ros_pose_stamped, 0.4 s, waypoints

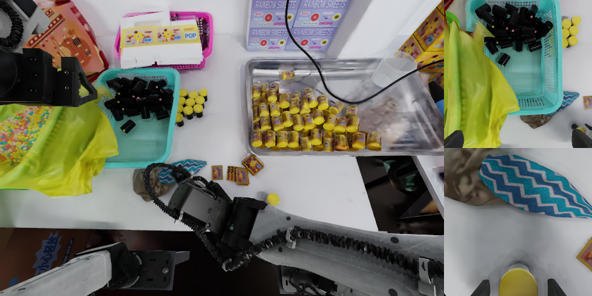R 161 73 42, 39 40 -83, 71 -70 0, 51. L 281 278 304, 47 0 -88, 0 -100 0, 94. Camera 57 0 554, 44 2 -90, 2 -100 -2
right_pose: {position: {x: 0.1606, y: 0.0730, z: 0.0419}, orientation: {x: -0.882, y: -0.369, z: -0.270, w: 0.115}}
right_gripper: {position: 0.0514}
left_pose: {position: {x: 0.2807, y: 0.2781, z: 0.3044}, orientation: {x: 0.971, y: -0.001, z: 0.241, w: 0.002}}
left_gripper: {position: 0.0940}

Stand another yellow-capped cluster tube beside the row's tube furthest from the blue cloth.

right_pose: {position: {x: 0.1934, y: 0.0563, z: 0.0986}, orientation: {x: -0.880, y: -0.374, z: -0.268, w: 0.116}}
right_gripper: {position: 0.0505}
left_pose: {position: {x: 0.2807, y: 0.2780, z: 0.3046}, orientation: {x: 0.971, y: -0.001, z: 0.241, w: 0.002}}
